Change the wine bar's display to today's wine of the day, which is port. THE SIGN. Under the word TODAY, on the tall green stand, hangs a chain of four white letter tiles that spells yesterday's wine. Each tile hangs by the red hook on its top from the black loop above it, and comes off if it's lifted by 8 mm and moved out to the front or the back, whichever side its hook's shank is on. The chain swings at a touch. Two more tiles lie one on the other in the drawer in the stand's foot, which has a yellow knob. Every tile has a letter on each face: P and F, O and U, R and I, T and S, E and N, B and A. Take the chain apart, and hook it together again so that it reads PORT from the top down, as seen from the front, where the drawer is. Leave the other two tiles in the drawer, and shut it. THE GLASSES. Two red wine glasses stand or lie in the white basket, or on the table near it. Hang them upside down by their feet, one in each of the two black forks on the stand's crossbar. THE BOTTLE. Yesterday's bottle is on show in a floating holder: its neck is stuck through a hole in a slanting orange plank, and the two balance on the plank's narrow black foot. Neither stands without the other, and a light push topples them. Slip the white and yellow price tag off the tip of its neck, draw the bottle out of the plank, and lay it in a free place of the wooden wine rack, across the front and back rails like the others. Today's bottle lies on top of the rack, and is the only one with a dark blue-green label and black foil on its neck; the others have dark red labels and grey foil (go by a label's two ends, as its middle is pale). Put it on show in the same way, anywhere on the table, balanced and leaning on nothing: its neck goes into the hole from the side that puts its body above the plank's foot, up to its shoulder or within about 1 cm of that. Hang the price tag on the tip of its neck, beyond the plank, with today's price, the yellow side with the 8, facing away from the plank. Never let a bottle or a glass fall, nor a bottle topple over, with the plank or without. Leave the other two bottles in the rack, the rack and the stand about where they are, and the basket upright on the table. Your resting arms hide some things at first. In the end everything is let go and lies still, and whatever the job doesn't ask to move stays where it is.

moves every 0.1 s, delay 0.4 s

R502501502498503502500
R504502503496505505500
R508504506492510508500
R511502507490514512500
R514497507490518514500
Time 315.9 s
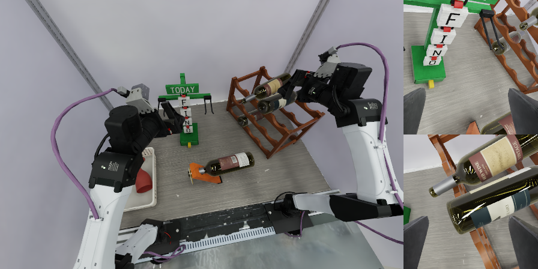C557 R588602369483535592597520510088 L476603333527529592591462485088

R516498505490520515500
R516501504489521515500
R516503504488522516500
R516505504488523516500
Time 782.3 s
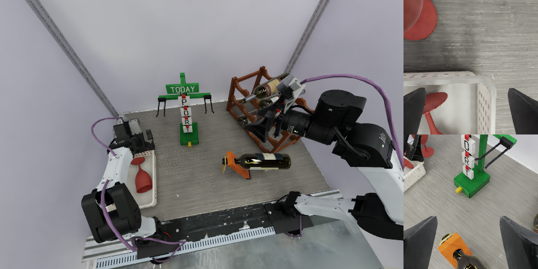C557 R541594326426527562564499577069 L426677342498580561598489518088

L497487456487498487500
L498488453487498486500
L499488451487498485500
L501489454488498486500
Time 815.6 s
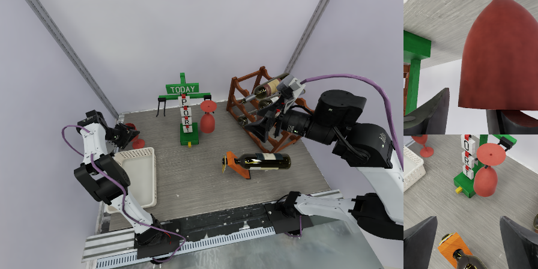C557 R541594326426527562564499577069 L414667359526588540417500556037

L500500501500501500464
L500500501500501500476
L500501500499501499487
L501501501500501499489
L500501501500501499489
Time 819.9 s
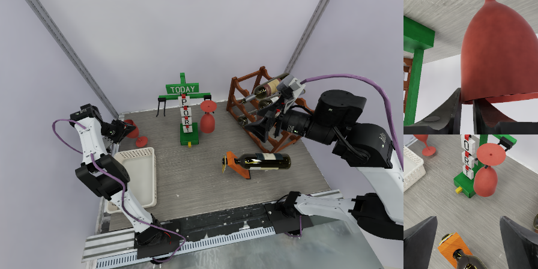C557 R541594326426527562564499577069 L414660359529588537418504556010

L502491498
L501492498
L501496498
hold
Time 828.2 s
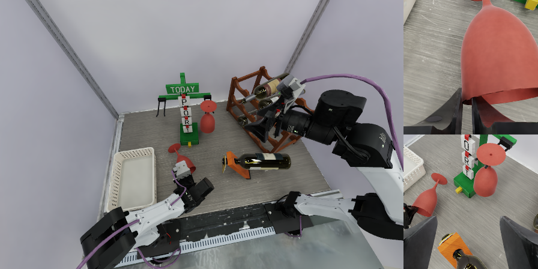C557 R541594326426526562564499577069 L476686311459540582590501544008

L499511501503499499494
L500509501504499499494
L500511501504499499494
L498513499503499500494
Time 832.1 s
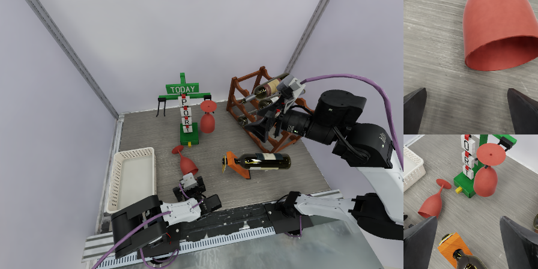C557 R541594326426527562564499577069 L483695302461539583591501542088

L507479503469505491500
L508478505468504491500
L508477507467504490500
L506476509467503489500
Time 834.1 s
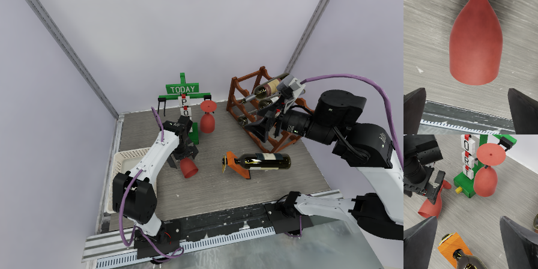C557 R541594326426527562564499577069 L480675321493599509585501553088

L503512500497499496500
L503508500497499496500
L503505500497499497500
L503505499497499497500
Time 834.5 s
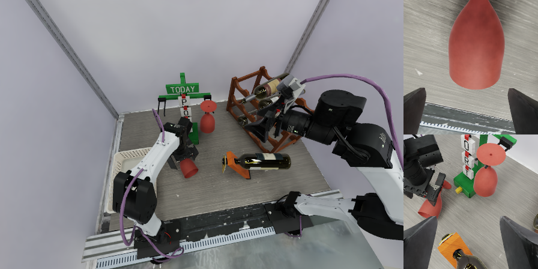C557 R541594326426527562564499577069 L480677321494599509585501552088

L502505499496499497500
L502505498496499497500
L502504498497499497500
L502501499
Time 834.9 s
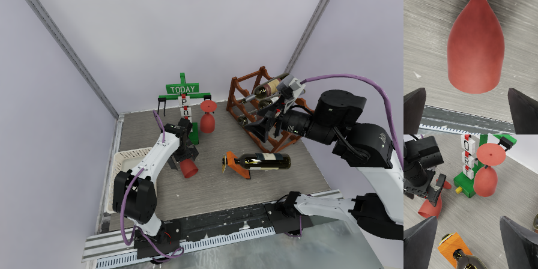C557 R541594326426527562564499577069 L480678321494599509585500552088

L502499499
hold
hold
hold
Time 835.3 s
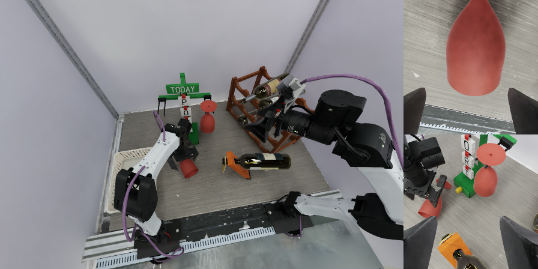C557 R541594326426527562564499577069 L481679321496600507585500553088

hold
L501509501500499501500
L504519502500498500500
L505528503
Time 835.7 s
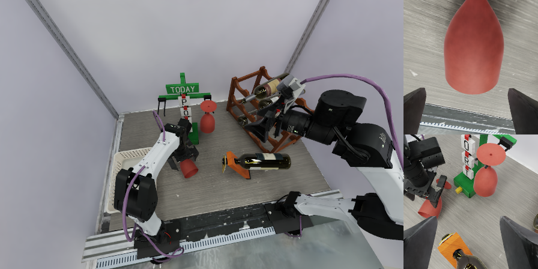C557 R541594326426527562564499577069 L481679321497600506585499553088

L506532504500497500500
L507525506
L507521507502498500500
L507517507503498500500
L506517505
L505516503
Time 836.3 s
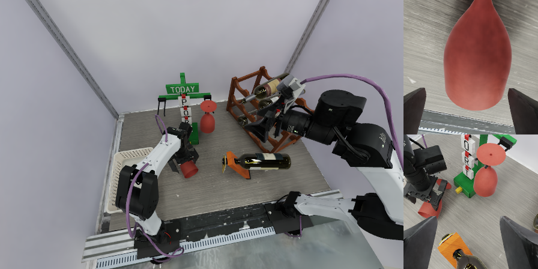C557 R541594326426527562564499577069 L481688320496600504584501554088

L504514502
L503512502
L503512502
L503512501
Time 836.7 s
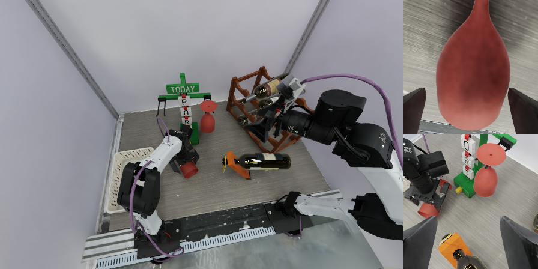C557 R541594326426527562564499577069 L482692322497600505584500555088

L503512501
L503509501
L503506501
L503504501
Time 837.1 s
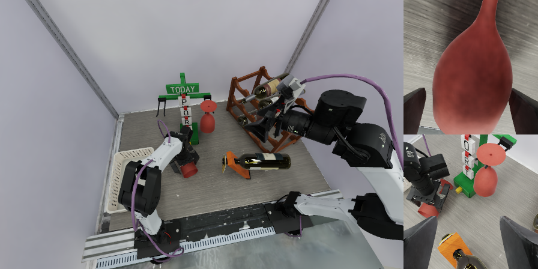C557 R541594326426527562564499577069 L482695322497600506584499555088

L503503500
L502503500
L502503499
L502503499
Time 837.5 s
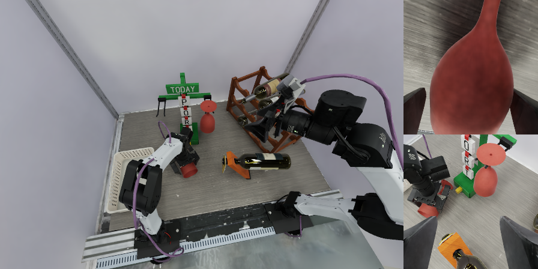C557 R541594326426527562564499577069 L482696322497600506584499555088

L502503499
L501501500
hold
L498500501
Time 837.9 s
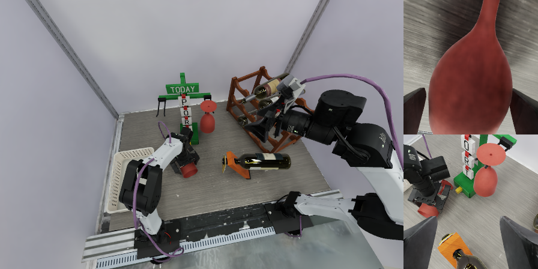C557 R541594326426527562564499577069 L482697322497600506583499556088

hold
hold
hold
L499499500500500499478
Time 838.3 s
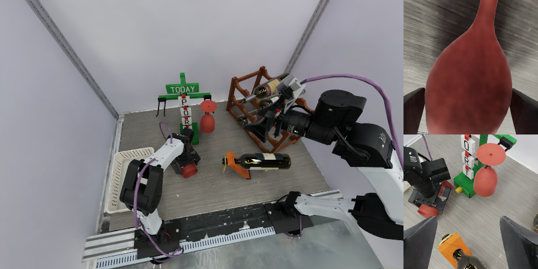C557 R541594326426527562564499577069 L483697322496600506583500556088

L500500500500500499478
L500500500500501499483
L501499500500501499485
L501499500500501499485
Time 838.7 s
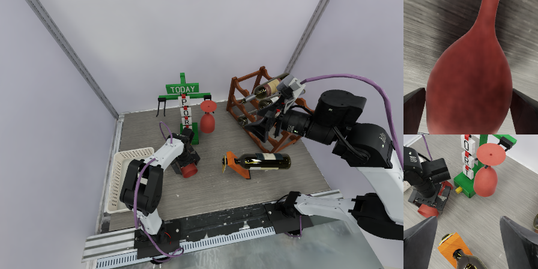C557 R541594326426527562564499577069 L482697322496600506583500556083

L501500500500501499485
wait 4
L501488500
L501476499
L501464500
L500451501502500500490
L496448505508502501490
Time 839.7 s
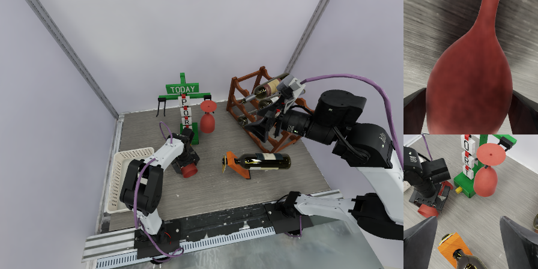C557 R541594326426526562564499577069 L482697322496600506583500556081

L491449505514503503490
L485454506520505505490
L480459510524505507490
L477468512527506509490
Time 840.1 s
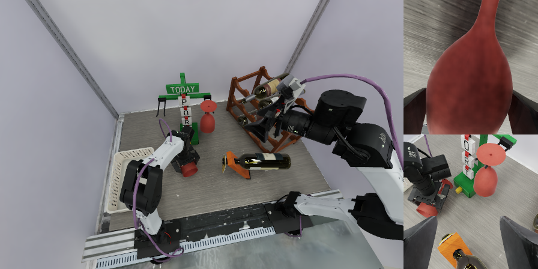C557 R541594326426526562564499577069 L483691323497600506584499555081

L477474515528506510490
L478476519530506510490
L479474523532506510490
L480472526534505510490
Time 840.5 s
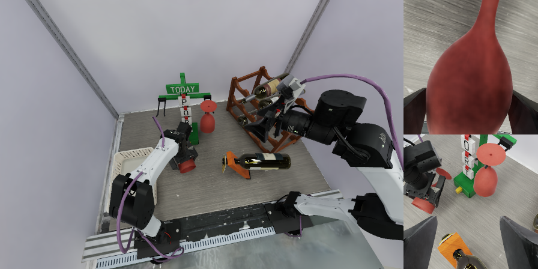C557 R541594326426526562564499577069 L479680323495597523586493550081

L482470528535505510490
L482468529535505509490
L483466529535504509490
L484463528536504509490
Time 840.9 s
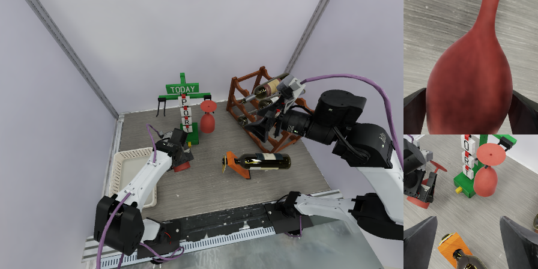C557 R541594326426526562564499577069 L473678323490589544591490541081

L485461527537504509490
L485458526537503509490
L486455525537503509490
L486452525538502509490
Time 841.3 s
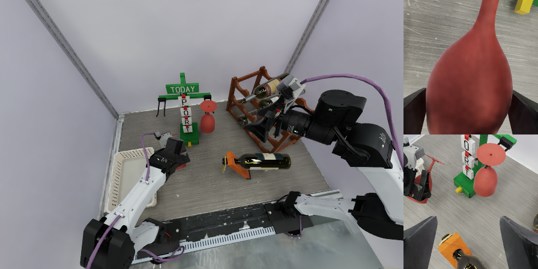C557 R541594326426526562564499577069 L469676326487575565594489531081

L486450523538502508490
L486447520539501508490
L486444518539500507490
L487440515540500507490
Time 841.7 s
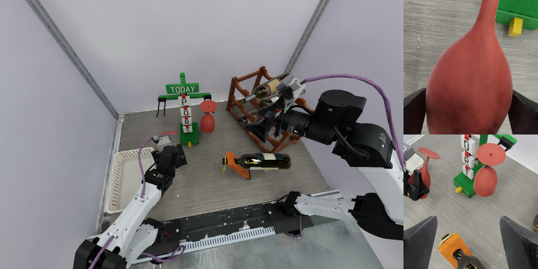C557 R541594326426526562564499577069 L465672328487556582597491521081

L487438513540500507490
L487438511538500506490
L488438510537500505490
L491442514532500503490
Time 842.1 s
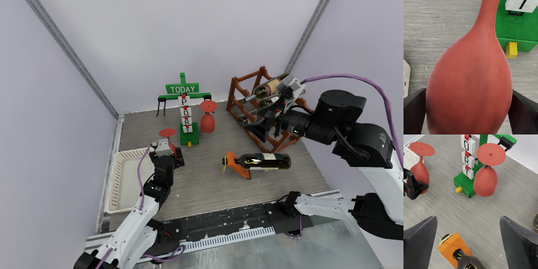C557 R541594326426526562564499577069 L463668331488532594599496514081

L494446518528501502490
L496456523521501500490
L498463523517501499490
L499465521514501498490
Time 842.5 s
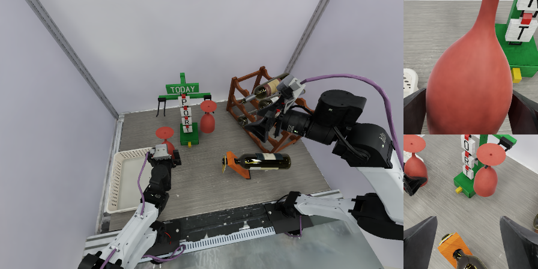C557 R541594326426526562564499577069 L459661332487508599599501513081

L501461520514501498490
L500458519515501497490
L500457519515500497490
L499461517514500497490
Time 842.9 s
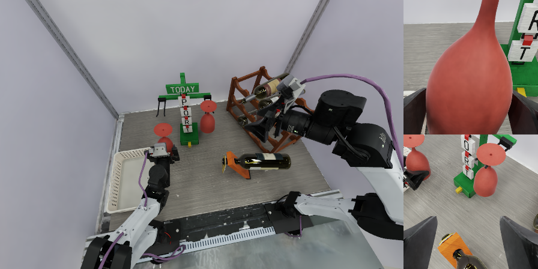C557 R541594326426526562564499577069 L457660337487502599599503513081

L499463517513500497490
L499463517513500497490
L499463515512500497490
L500463512512500497490
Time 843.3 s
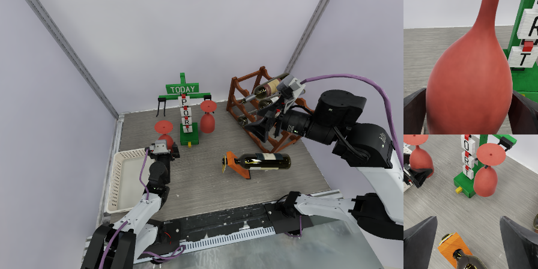C557 R541594326426526562564499577069 L457659341488500599599503512081

L500463509512500497490
L499465508512500497490
L499465508512500497490
L499465508511500497490
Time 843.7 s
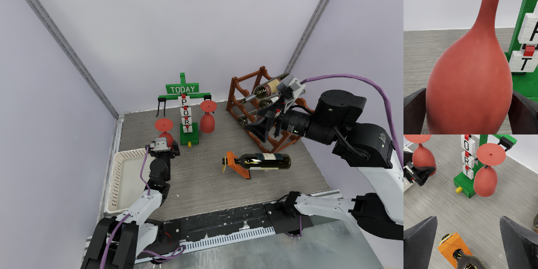C557 R541594326426526562564499577069 L457659343488499599599503512081

L499469507510500497490
L500478504507500498490
L500490500504500499490
hold
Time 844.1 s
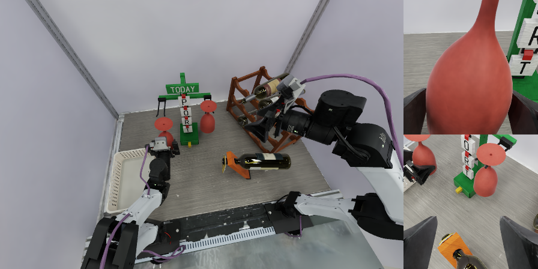C557 R541594326426526562564499577069 L457655345488496599599502512081

hold
L500502499
L500503499
L500503499
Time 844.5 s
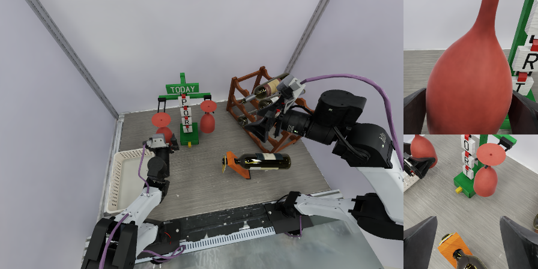C557 R541594326426526562564499577069 L457649346488489599599500512081

L500503499
L500503499
L500503499
L500503499
L500503499
L500503499
L500503499
L500503499
L500503499
L500503499
L500503499
L500503499
L500503501499500498490
L500503503500501497490
L499503505500501495490
L499503506500501494490
L499504508501501494490
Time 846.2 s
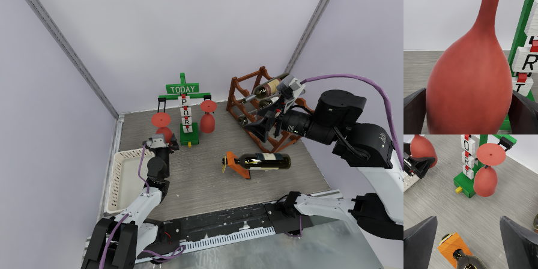C557 R541594326426527562564499577069 L457649346488489599599500512081

L499503509501502494490
L499501509502502494490
L499498509502502494490
L501495508503501495490
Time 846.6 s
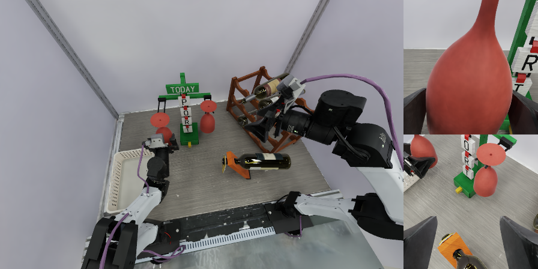C557 R541594326426527562564499577069 L457650346487490599599496512081

L502494507502501497490
L501493506503501498490
L501492506503501498490
L501492506503501499490
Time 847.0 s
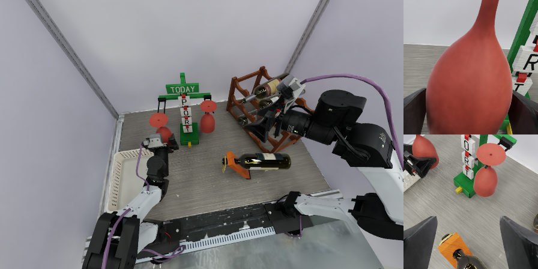C557 R541594326426527562564499577069 L456652347488491599599491512081

L501493505
L500493505
L500492504
L500491503
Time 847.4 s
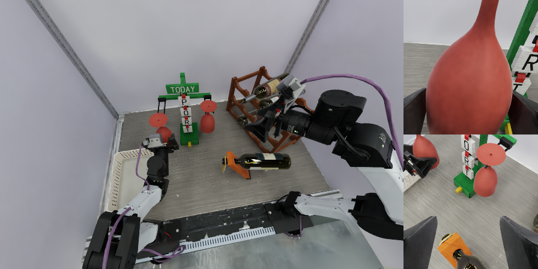C557 R541594326426527562564499577069 L456652348488491599599490511081

L500494502
hold
hold
L500502500
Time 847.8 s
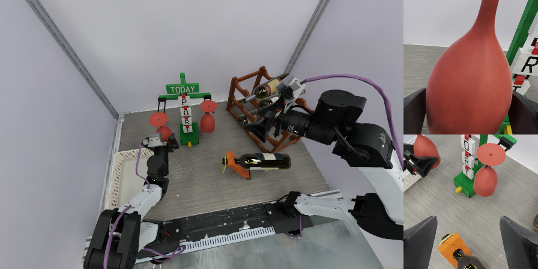C557 R541594326426527562564499577069 L456651349488489599599489511081

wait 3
L499501506
L499502513
L499501519
L499499521
L499496520
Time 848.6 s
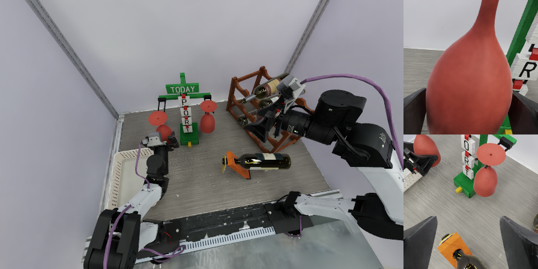C557 R541594326426527562564499577069 L456651350488489599599489510081

L499494520
L498495520
L499496520
L500497513
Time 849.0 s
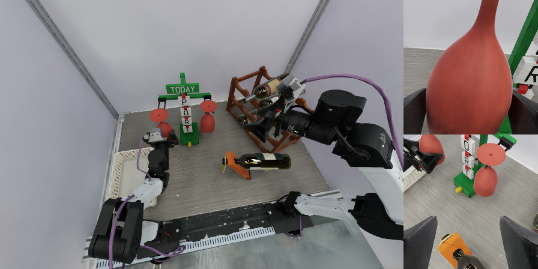C557 R541594326426527562564499577069 L456652355488490599599490511081

L500497512
L500496510
L499496511
L499498509
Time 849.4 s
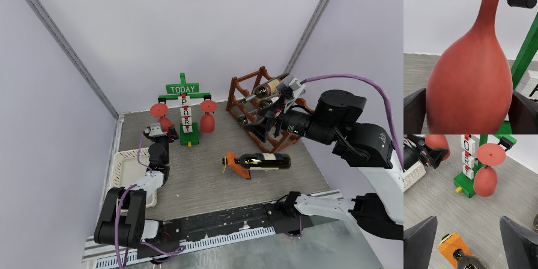C557 R541594326426527562564499577069 L455652362488490599599490511081

L499498508
L499498508
L500498509
L500498508
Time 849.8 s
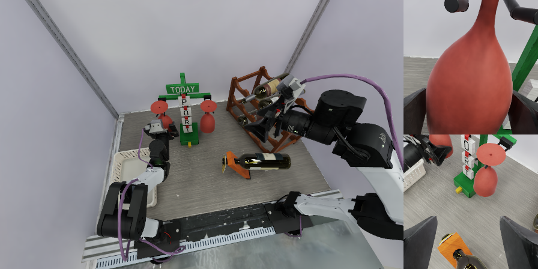C557 R541594326426527562564499577069 L455651365488489599599489511081

L500500505
L500499503
hold
hold
